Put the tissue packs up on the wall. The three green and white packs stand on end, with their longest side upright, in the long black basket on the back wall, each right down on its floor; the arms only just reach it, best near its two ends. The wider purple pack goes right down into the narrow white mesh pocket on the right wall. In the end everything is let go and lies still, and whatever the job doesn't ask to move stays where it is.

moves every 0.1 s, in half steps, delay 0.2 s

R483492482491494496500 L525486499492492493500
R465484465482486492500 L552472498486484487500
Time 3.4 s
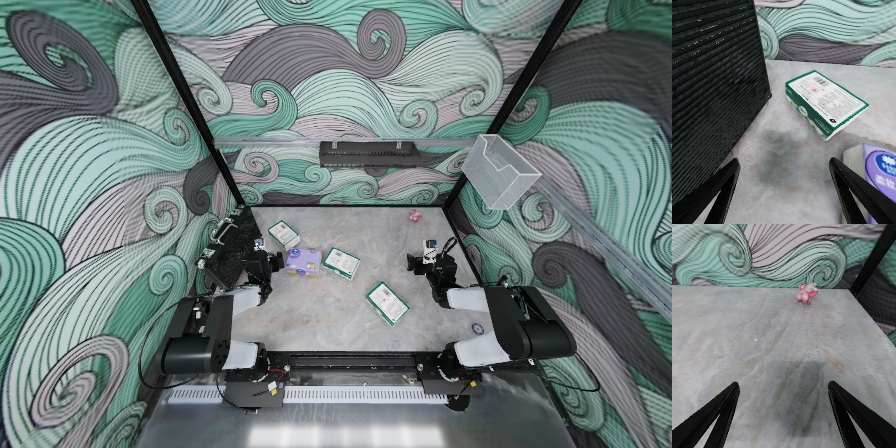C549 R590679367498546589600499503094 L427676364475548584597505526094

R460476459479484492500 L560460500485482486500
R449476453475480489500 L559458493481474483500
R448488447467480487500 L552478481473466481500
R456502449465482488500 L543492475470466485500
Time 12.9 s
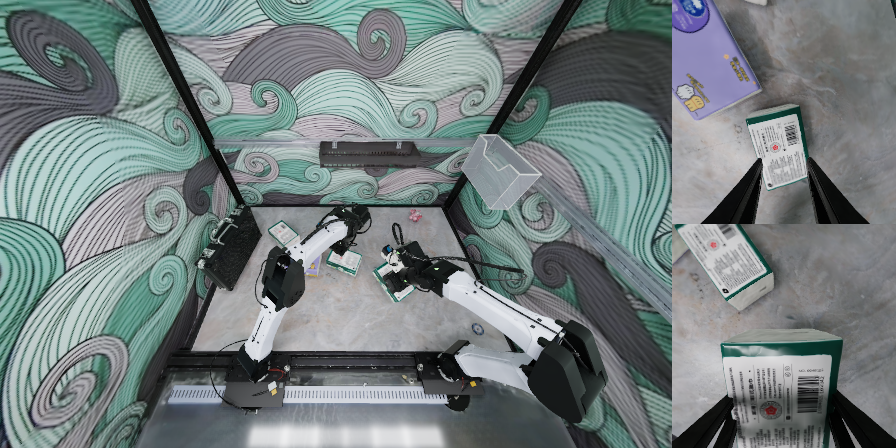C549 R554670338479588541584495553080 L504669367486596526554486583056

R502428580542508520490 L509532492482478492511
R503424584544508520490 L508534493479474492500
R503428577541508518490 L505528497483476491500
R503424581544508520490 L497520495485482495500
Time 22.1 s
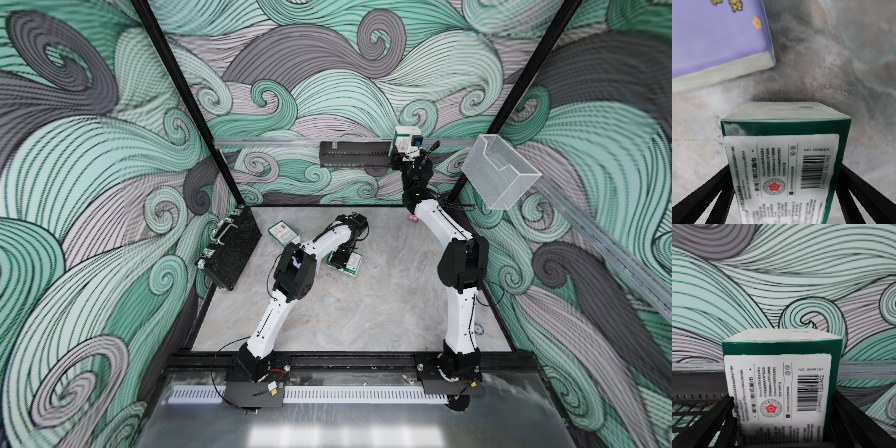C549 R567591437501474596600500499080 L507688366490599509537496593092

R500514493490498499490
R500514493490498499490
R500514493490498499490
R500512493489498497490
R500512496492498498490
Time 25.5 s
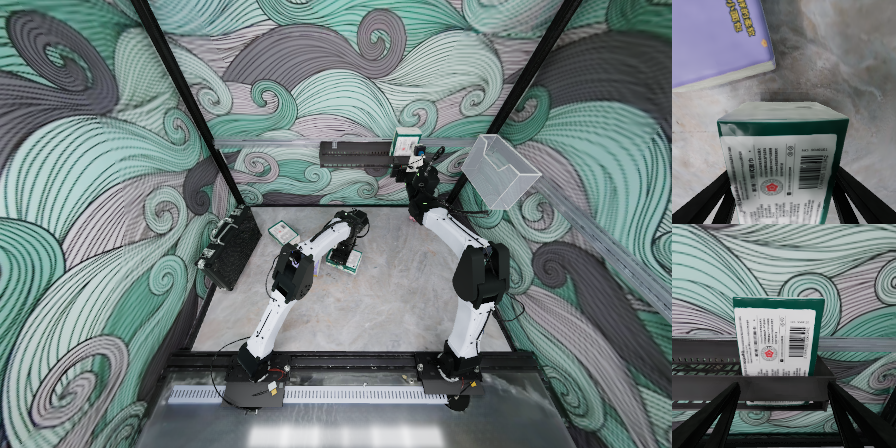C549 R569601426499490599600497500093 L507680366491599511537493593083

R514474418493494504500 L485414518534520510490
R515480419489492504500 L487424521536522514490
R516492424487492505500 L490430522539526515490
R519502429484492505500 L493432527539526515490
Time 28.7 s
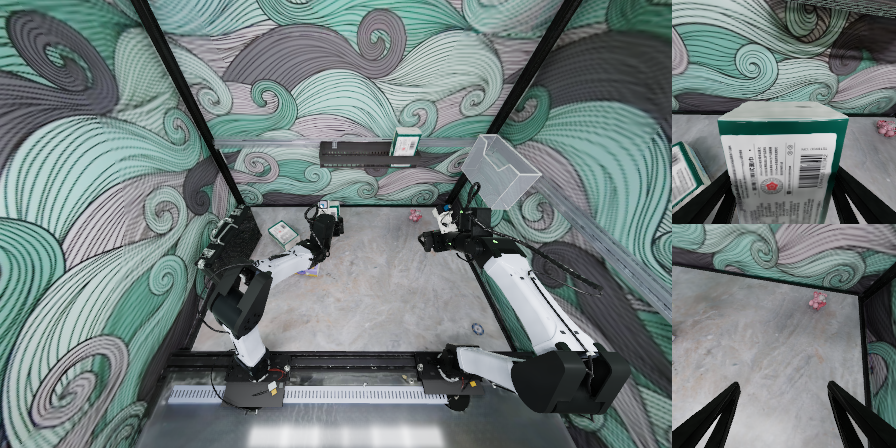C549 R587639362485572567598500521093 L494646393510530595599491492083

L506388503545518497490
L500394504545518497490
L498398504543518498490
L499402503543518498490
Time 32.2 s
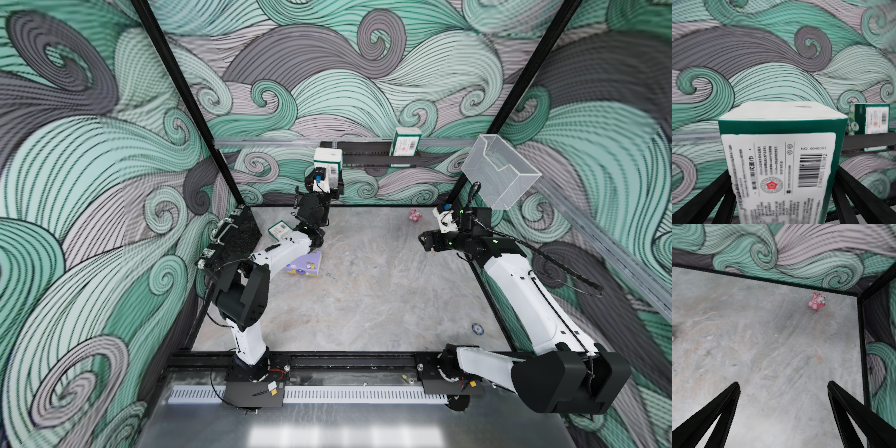C549 R587639362486572568598500521093 L495591401514460590599500484083

L503442581522488499490
L502488591506490503490
L500520591497492506490
L505532571491496508490
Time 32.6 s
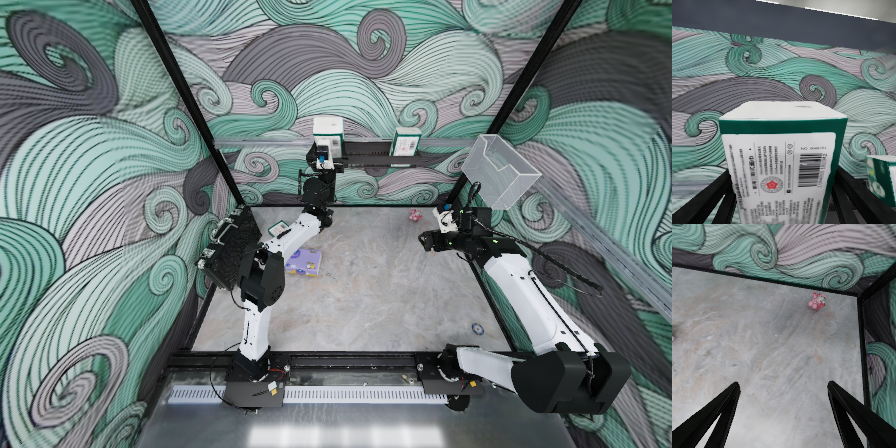C549 R587639362486572568598500521093 L496570408506439579599496490083

L511534563489500509490
L515528554491502508490
L512520553492502507490
L510526552492502507490
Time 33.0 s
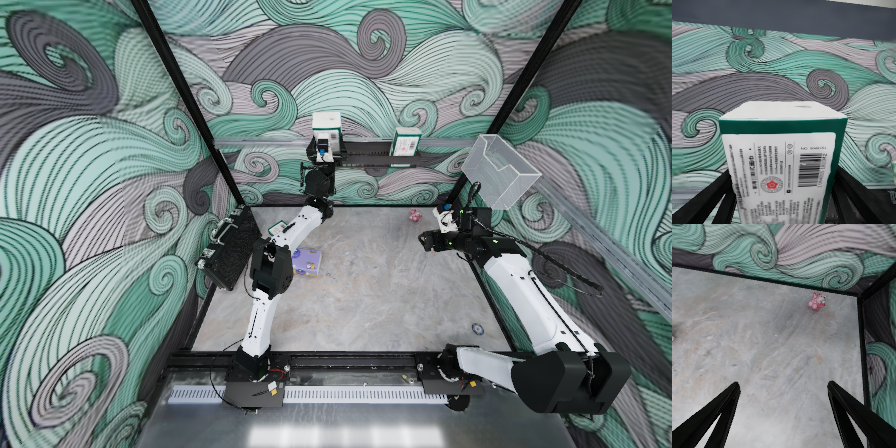C549 R587639362486572568598500521093 L495571417503438579600496493083

L510532550490502506490
L510536545490502506490
L511536542490502506490
L510532541490502506490
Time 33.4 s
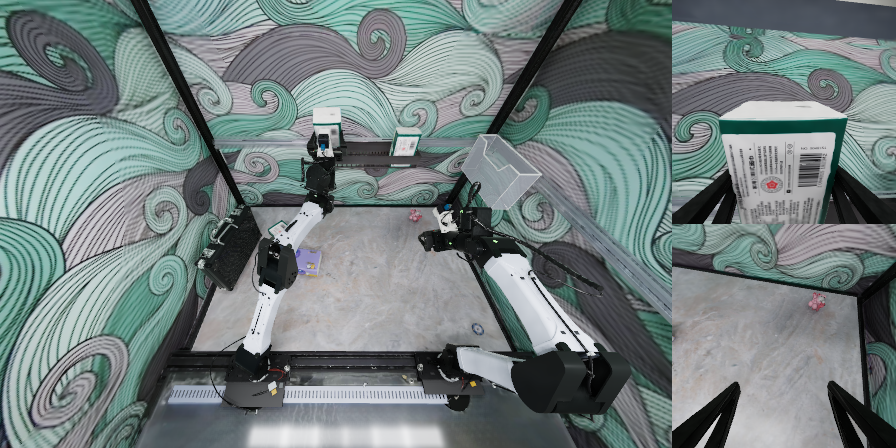C549 R587639362486572568598500521093 L495570422503437578600497493083

L510530541491502505490
L510530536491502505490
L509532532491502505490
L509536527489502504490
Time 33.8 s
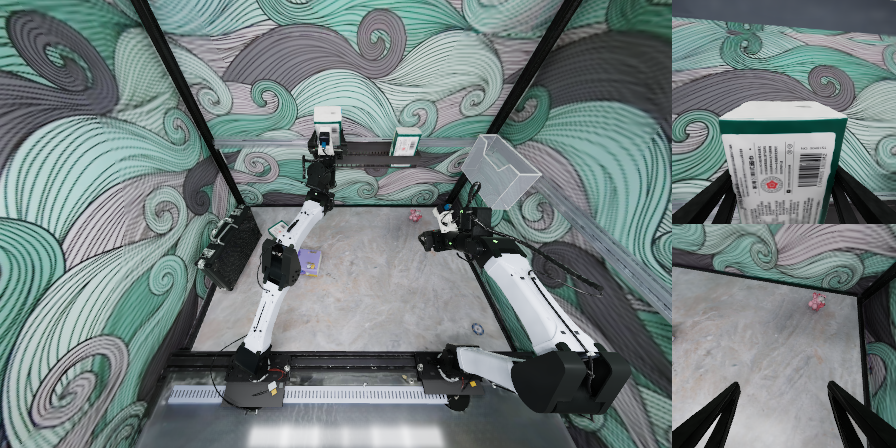C549 R587639362486572568598500521093 L495570424503438578600497493083

L509534523490502503490
L508530521491502505490
L508530521493502504490
L507528519493502504490
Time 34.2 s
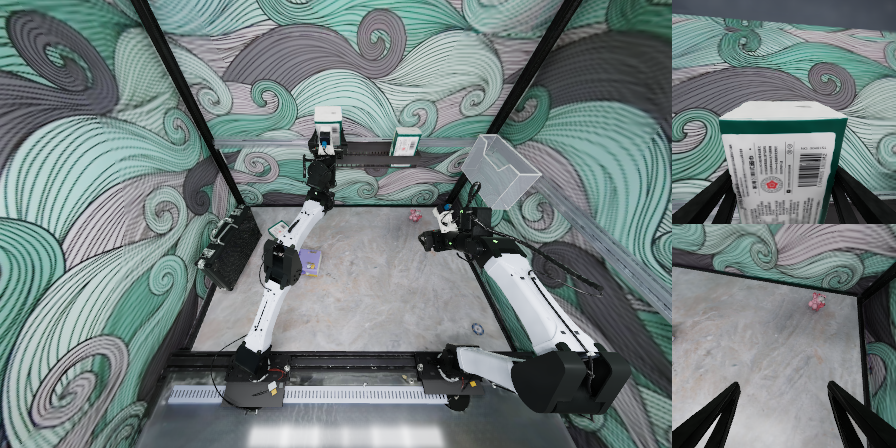C549 R587639362486572568598500521093 L496570426504439579600498493083

L505522516494502501490
L502510508
hold
L499488494
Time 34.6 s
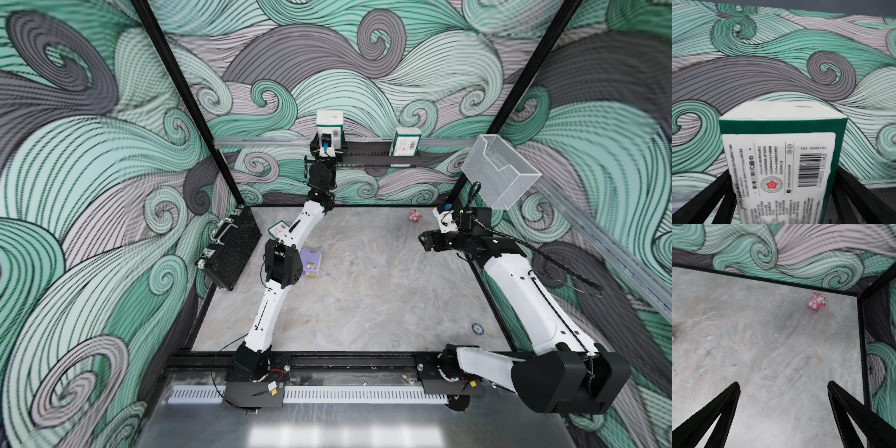C549 R587639362486572568598500521093 L497575429506442581600500493083

L496488493
L497492495
L498496497
L498496497
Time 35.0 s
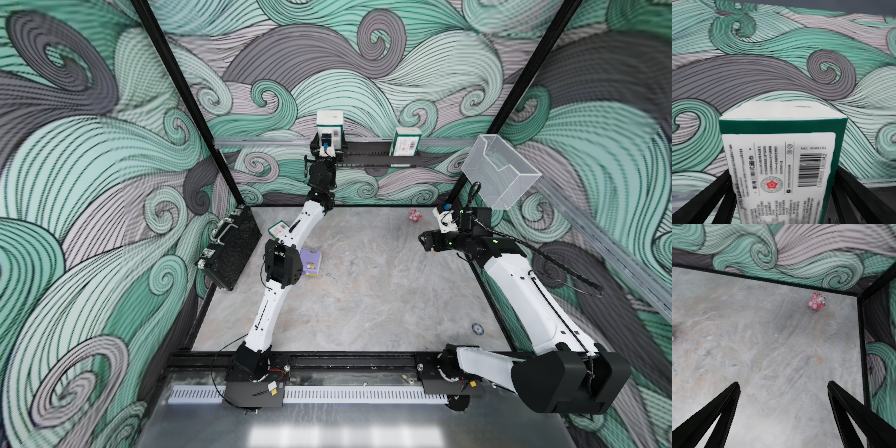C549 R587639362486572568598500521093 L497575429506442581600499492083

L498496497
L498496497
L498496497
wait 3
L499496498
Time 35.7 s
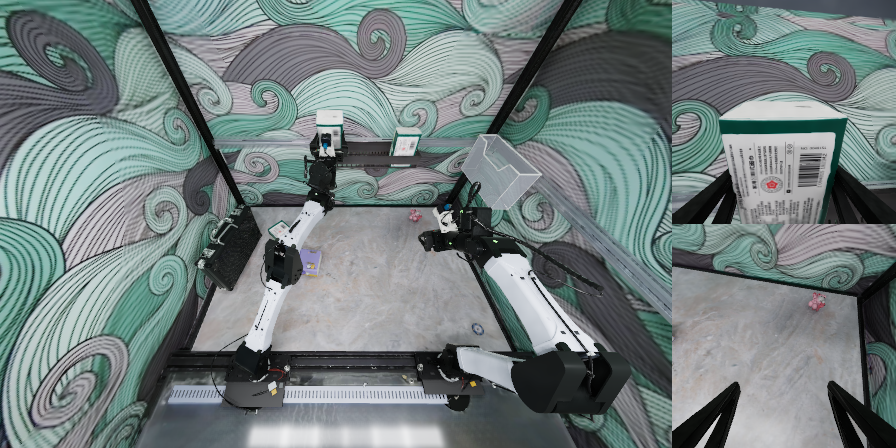C549 R587639362486572568598500521093 L497575428506441581600499492083

L498494497
L498494497
L500512507488500503490
L499526519476500502490
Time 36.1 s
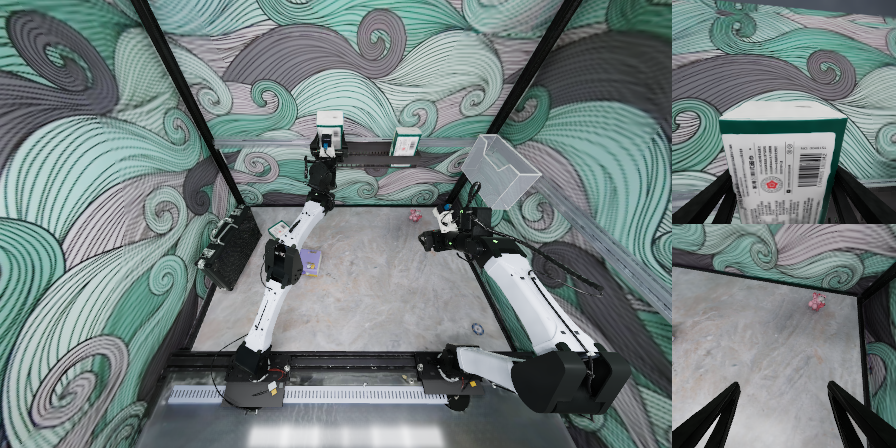C549 R587639362486572568598500521093 L497575429506442581600499492083

L499538526464500502490
L495534524463500501490
L492518514472498500490
L489514509477496500490
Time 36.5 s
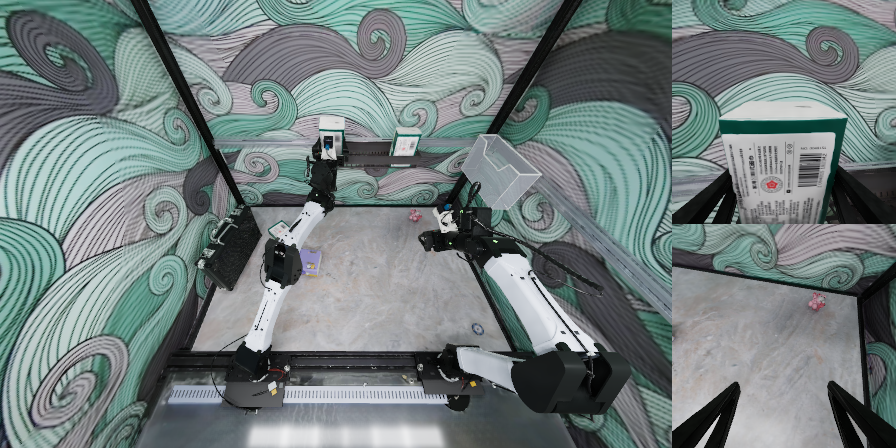C549 R587639362486572568598500521093 L498582432508452587600501491083

L488512507480496498490
L489510504480496498490
L487498498487494498490
L486492496492494498490
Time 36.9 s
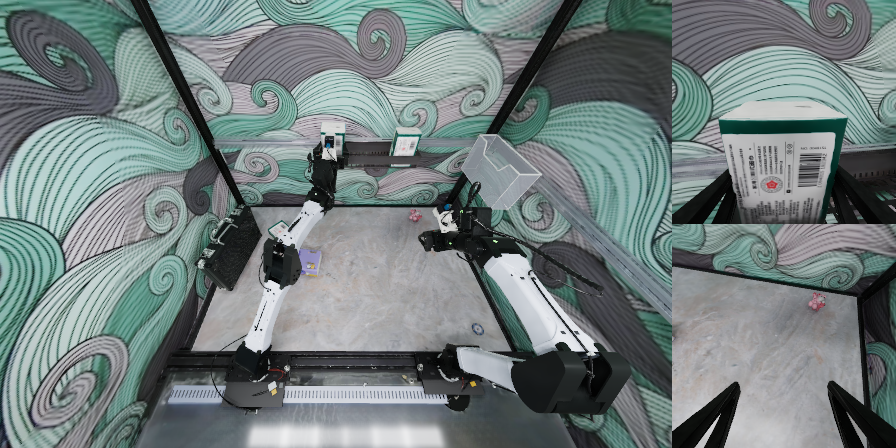C549 R587639362486572568598500521093 L499589435510464593600501490083

L486492496492494498490
L489496497489496497490
L488500500489496497490
L489506502487496498490
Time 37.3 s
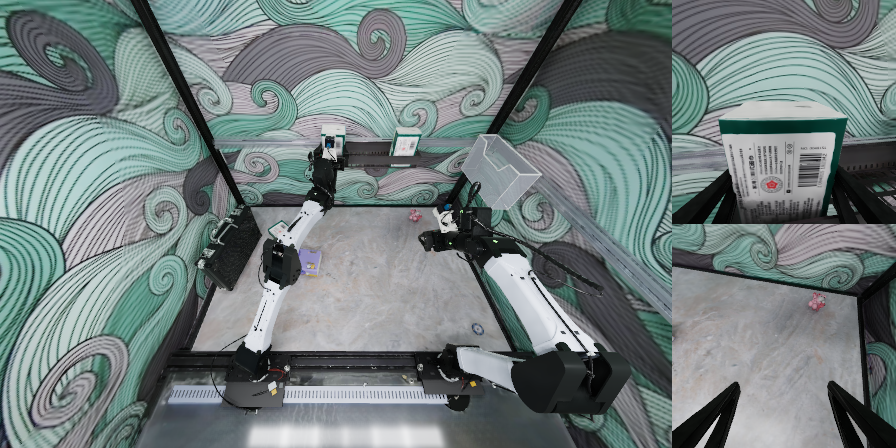C549 R587639362486572568598500521093 L499590436510468594599501490083

L489506502487494498490
L489506502490494499490
L489504502492494498490
L489504502492494498490
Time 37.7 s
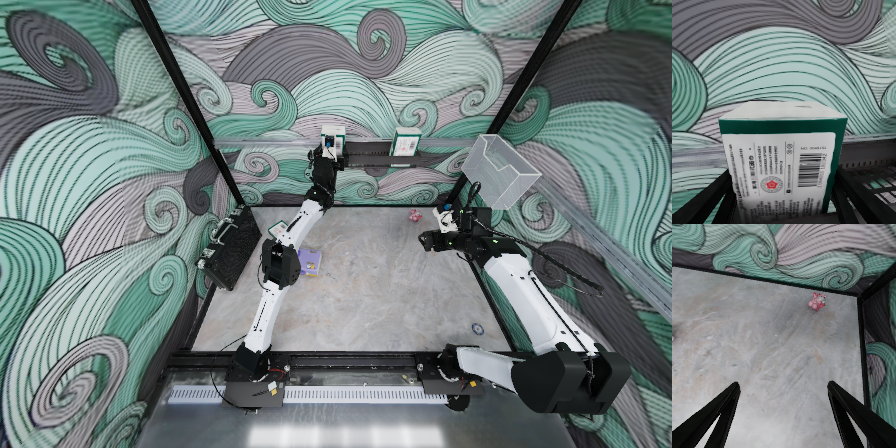C549 R587639362486572568598500521093 L499591436510471595599501490083

L489504502492494498490
L489504502494494497490
L491502501495496499490
L494502501
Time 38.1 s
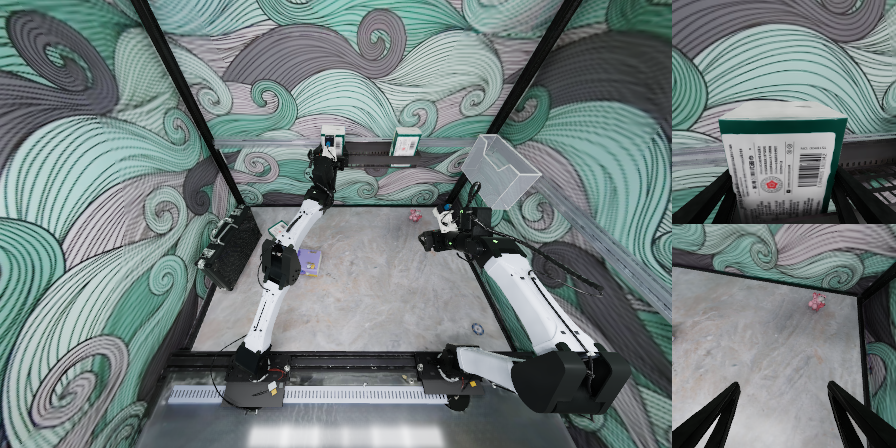C549 R587639362486572568598500521093 L498591436510473596600500490083

L496502500
hold
hold
hold
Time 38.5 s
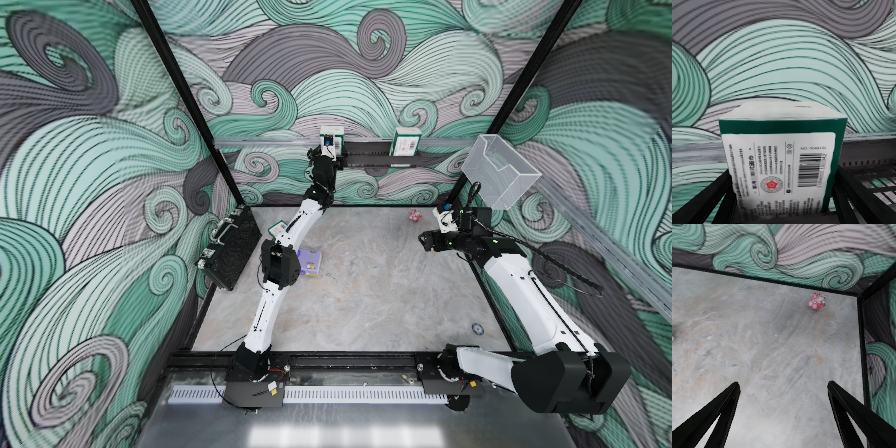C549 R587639362486572568598500521093 L498591436508475596600500492083

hold
L500500500500500500514
L500500500500500500511
R472508500500496500493 L498500480500500500510
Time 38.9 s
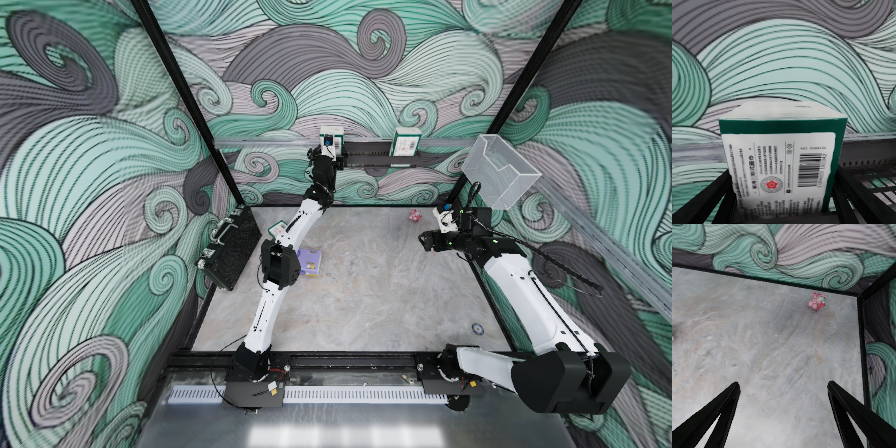C549 R587639362486572568598500521093 L497591436508475596600500492083

R443516501500490500493 L497498463
R419524501500488500500 L498496448
R439524503500492500500 L502482460508500498500
R445532504498494501500 L496480454508500498500
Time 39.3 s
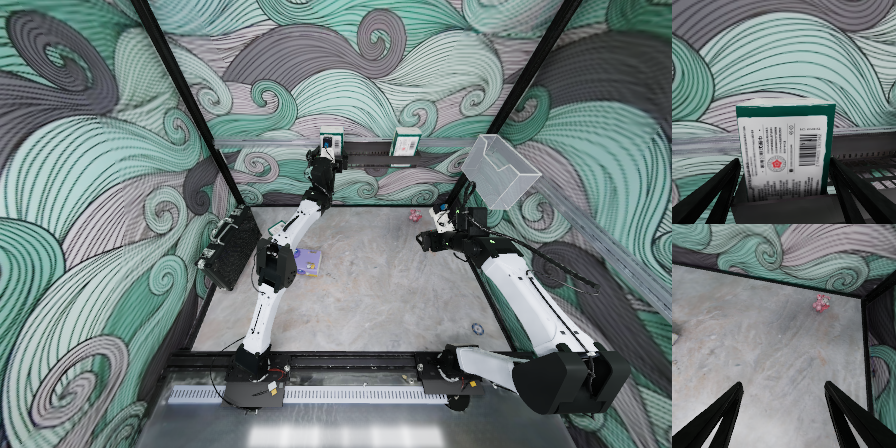C549 R582639362483572568597500525086 L496594433508479597600501492092

R441534507498496501500 L492484447505500497500
R425542507497492499500 L488494435499502498500
R443542506496494500500 L494478450504502495500
R447542508496496500500 L485480446500502496500
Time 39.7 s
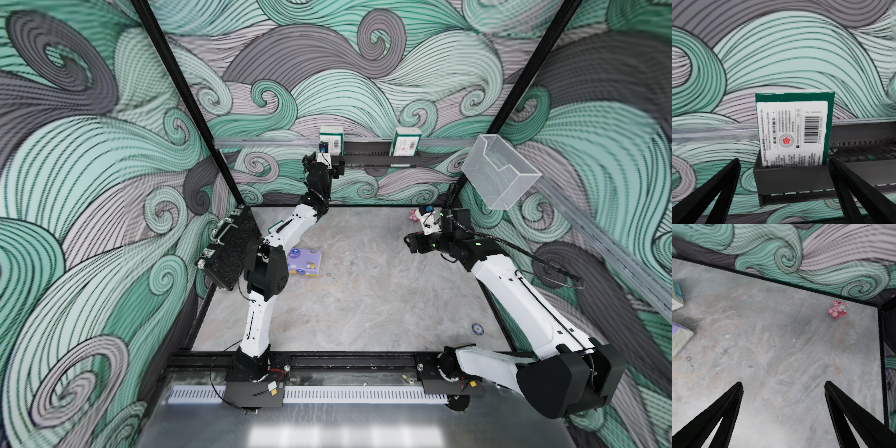C549 R570640362478571567595499532086 L492596427506482598600501494092

R442542508497496499500 L475498445494502497500
R423544508496492498500 L462522439484502500500
R440542505496494498500 L477512456488502500500
R444542507496496498500 L470514460487500498500
